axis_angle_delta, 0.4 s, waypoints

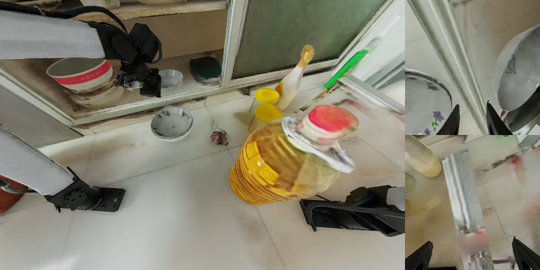R 271 -573 324, 48 -4 -88, -3 -100 3, 92. L 407 234 160, 51 5 -86, 86 2 51, 29. Camera -20 6 459, 56 6 -82, 6 -100 -3

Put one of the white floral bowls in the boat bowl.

right position: 0.0 0.0 0.0
left position: -11.8 0.8 0.4; rotation: 0.02 0.14 -0.99 28.7; gripper: 3.0
